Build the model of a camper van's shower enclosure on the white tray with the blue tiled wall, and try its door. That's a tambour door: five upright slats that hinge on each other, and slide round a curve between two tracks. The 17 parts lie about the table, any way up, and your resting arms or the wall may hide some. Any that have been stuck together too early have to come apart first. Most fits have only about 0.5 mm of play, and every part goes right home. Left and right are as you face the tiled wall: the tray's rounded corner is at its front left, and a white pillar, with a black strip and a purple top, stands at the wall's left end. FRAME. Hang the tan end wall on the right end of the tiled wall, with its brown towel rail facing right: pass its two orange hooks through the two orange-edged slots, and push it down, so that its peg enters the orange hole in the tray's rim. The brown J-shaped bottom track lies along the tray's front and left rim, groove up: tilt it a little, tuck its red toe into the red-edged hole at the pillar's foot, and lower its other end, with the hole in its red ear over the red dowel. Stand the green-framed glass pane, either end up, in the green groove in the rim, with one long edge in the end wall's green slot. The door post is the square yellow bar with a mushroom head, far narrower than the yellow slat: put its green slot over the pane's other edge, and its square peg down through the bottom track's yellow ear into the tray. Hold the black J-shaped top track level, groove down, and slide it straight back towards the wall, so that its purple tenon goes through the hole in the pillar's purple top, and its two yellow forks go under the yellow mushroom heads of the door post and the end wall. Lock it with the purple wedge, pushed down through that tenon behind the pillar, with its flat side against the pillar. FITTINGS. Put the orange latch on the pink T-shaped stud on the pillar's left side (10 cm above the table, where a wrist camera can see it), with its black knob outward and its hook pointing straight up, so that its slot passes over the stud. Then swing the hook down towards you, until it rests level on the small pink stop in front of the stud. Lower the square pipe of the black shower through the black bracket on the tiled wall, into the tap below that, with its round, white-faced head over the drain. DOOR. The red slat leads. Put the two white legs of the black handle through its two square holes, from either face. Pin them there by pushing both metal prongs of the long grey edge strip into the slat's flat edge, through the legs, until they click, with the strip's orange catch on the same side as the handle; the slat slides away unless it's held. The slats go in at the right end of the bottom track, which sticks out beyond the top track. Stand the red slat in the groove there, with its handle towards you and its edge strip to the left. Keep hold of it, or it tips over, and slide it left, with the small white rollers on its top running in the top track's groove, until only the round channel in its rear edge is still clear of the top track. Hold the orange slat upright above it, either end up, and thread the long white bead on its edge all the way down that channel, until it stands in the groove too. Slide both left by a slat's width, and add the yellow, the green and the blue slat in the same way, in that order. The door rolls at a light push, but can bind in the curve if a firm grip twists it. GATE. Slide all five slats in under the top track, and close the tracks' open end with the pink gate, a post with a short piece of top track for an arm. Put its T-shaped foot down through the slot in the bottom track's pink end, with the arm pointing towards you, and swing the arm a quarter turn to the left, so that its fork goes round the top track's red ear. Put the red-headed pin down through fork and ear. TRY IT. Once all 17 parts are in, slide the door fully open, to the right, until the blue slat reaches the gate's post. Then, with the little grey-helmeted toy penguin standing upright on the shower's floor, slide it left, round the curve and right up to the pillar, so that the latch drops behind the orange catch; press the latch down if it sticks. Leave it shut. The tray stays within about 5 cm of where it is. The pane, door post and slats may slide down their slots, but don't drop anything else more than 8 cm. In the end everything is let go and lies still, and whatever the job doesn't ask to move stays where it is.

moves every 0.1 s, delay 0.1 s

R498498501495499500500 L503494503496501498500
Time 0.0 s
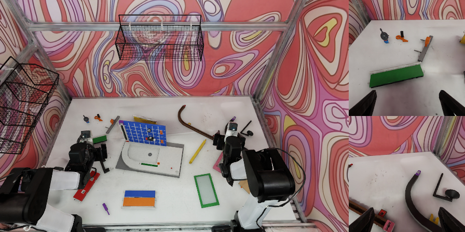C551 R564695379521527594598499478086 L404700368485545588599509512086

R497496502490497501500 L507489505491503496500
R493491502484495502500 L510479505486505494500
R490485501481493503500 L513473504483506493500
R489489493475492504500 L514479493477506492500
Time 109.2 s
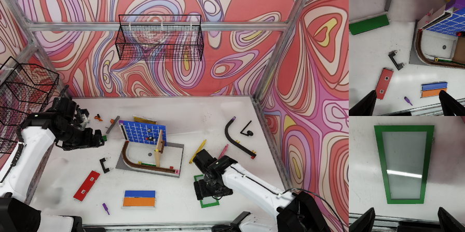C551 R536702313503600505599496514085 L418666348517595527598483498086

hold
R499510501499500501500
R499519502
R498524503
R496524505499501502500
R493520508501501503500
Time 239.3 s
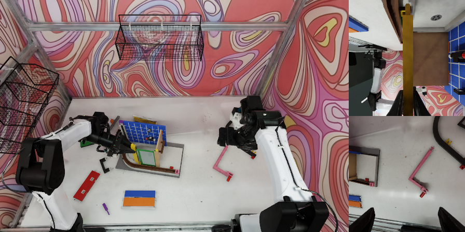C551 R553661347485594532599517496085 L456683350588545485518497598012

L500498498
L500498498
L500499498
hold
hold
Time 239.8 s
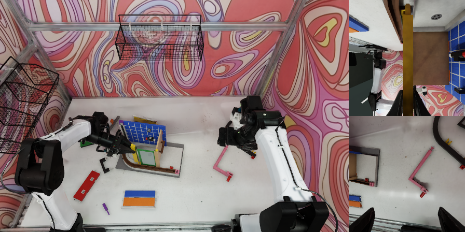C551 R553661347485594532599517496085 L456683349588545485518497598012

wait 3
L504499500499501500490
L508499500
L508499499499502499490
L507499499
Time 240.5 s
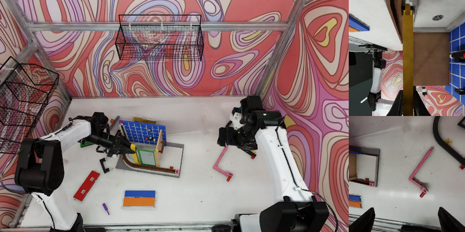C551 R553661347485594532599517496085 L456683349588545485518498598012

L506498499
L505497498
L505495500
L505494501
L506495503
L506497505501501498490
L506499504
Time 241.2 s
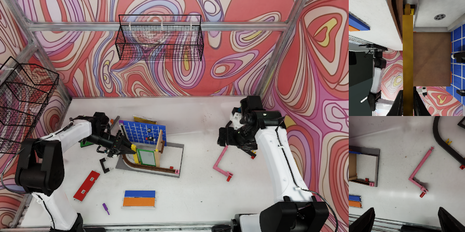C551 R553661347485594532599517496085 L456683349588545484518499598012

L506501503
L506500500
L505500497
L505497495
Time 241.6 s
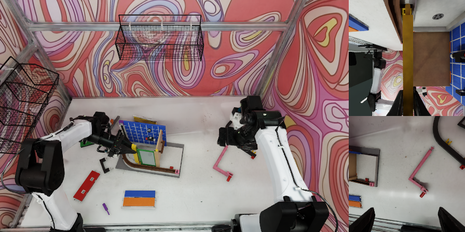C551 R553661347485594532599517496085 L457684349588545485518498598012

L505493496
L506490500501501497490
L506491502500501497490
L507495503
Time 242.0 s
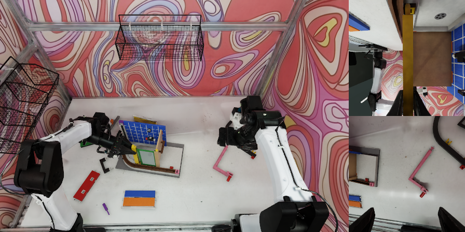C551 R553661347485594532599517496085 L457683348588545485518498598012

L508498503
L507499503500501496490
L505500504500501495490
L505500504500501495490
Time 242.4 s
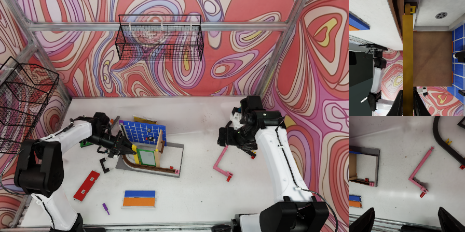C551 R553661347485594532599517496085 L457683348588544485518498598012

L505500503500501496490
L505501502500501496490
L505501502500501496490
L505501502500501497490
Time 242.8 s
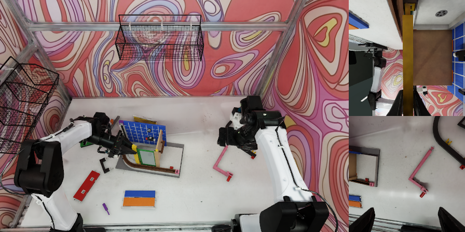C551 R553661347485594532599517496085 L457682348589543485518498598012

L505502502499501497490
L503502502
L503501502
L503500501
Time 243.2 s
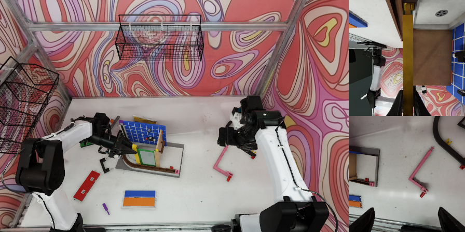C551 R553661347485594532599517496085 L457683349590541485517499598012

L502500501
L502500501
L502500501
L502500500
L502500500
